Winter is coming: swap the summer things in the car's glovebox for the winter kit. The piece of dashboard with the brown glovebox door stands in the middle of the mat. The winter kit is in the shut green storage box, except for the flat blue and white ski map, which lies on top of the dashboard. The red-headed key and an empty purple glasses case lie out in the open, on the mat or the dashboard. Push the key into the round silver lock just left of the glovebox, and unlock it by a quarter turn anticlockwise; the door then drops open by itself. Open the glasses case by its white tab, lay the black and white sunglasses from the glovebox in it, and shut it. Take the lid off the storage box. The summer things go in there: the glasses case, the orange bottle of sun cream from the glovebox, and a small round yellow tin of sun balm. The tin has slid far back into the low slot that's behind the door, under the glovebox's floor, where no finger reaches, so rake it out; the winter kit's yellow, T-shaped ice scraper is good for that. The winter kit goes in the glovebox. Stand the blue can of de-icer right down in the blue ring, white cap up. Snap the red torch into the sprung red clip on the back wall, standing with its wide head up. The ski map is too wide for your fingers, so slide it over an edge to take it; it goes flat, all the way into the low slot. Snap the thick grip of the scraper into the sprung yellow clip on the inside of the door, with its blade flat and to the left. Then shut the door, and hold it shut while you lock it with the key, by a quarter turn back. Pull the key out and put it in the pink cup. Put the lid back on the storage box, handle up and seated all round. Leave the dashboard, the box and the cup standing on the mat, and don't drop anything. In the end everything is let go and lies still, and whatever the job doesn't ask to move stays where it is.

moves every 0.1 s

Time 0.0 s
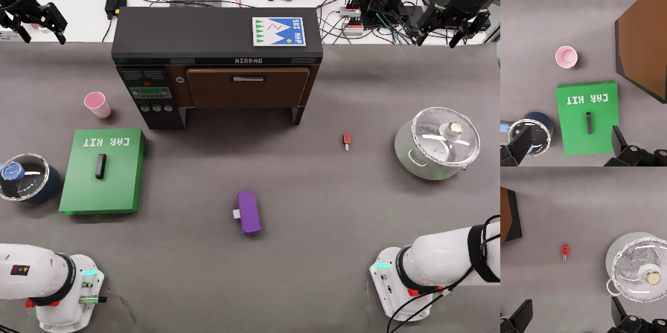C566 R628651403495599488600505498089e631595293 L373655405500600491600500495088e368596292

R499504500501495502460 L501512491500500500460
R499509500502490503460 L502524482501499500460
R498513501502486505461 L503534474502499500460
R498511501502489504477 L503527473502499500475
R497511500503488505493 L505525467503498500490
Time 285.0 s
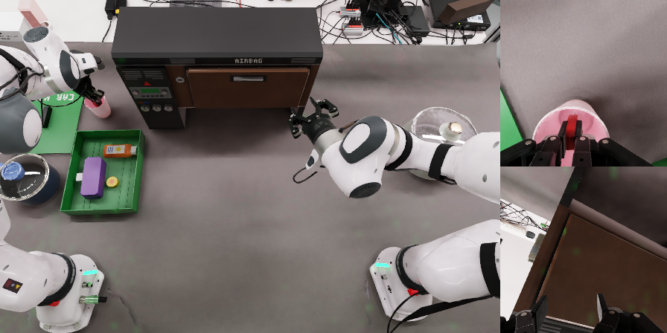C566 R544687383475538589413532462060e627592265 L361748424502600507594500466012e380616322

L500499498
L500499498
L501499498
L501499498
L501499498
L501499498
L501499498
L501499498
L501499498
L501499498
L501499498
L501499498500499500515
L501498498500499500515
L501498498500499500515
L501498498500499500506
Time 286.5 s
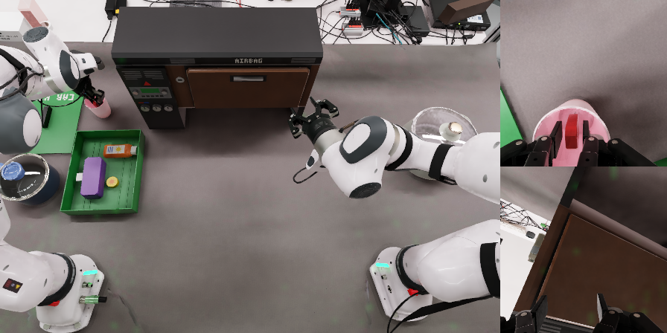C566 R544687383475538589413532462060e627592265 L361748424502600507594500467027e380616322

L501498498
L501499498
L501499498
L500499498
hold
hold
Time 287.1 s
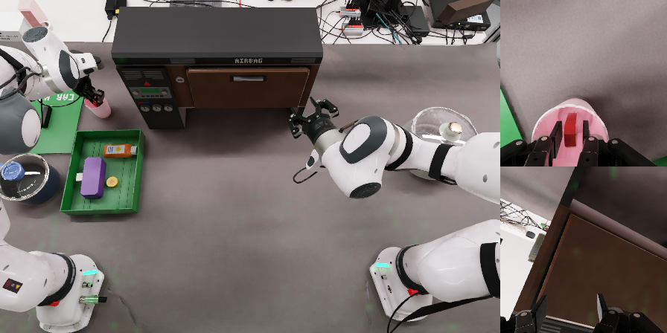C566 R544687383475538589413532462060e627592265 L362747423503600507595500467027e380615322

hold
L499484500
L499468500
L499453500
L497444499
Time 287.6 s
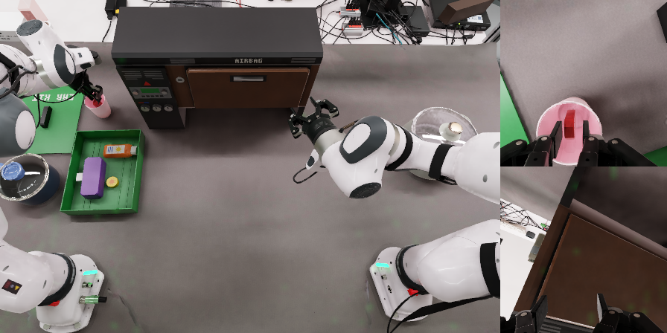C566 R544687383475538589413532462060e627592265 L363739424504600507595498468027e380613319

L483451497499499502500
L468462494498496502500
L464477494498495503500
L457490494498494504500
L453497494497493504500
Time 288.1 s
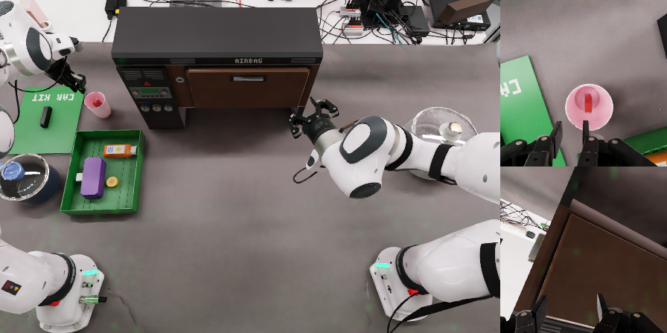C566 R544687383475538589413532462060e627592265 L354726421504600506597498474027e376607313

L449500493497492503500
L458501495498494503500
L457503496498494503500
L456505497498494503500
L452507496497493503500
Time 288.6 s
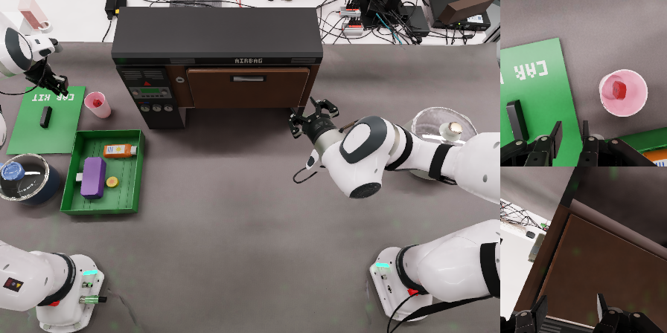C566 R544687383475538589413532462060e627592265 L339726418504600505599497484027e372607313

L460507499497494503500
L458512500497494503500
L456517502497493503500
L452520503497493504500
L458519505498494503500
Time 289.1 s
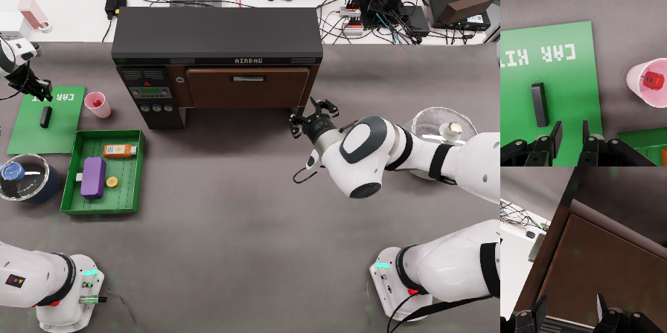C566 R544687383475538589413532462060e627592265 L325729413503600502600498493027e369608315

L462518508498495503500
L467516510499496503500
L469515511499496503500
L472514511499497502500
L474513511499497502500
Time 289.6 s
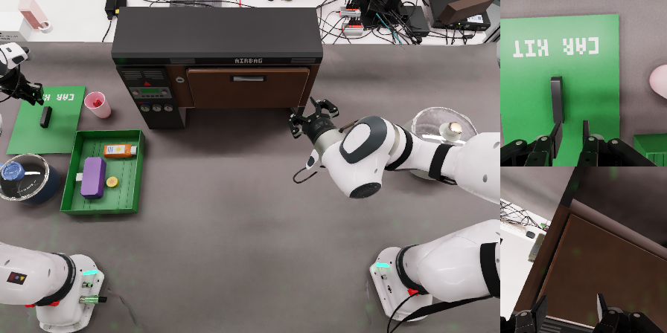C566 R544687383475538589413532462060e627592265 L317732412502600501600498500027e367610318

L477512511499498502500
L479511511
L480510510
L480510510499499502500
L480510510
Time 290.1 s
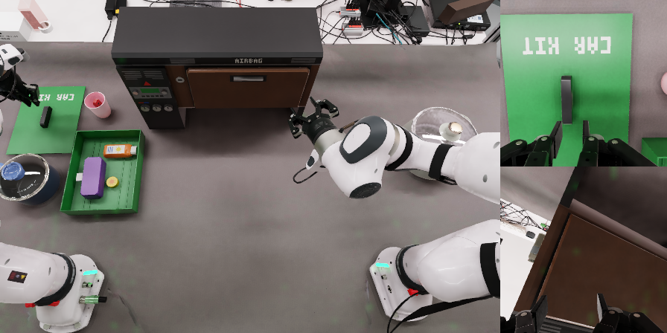C566 R544687383475538589413532462060e627592265 L313733412502600501600498503027e366612319

L483510510
L486509510
L488508511
L489507511
L489507511
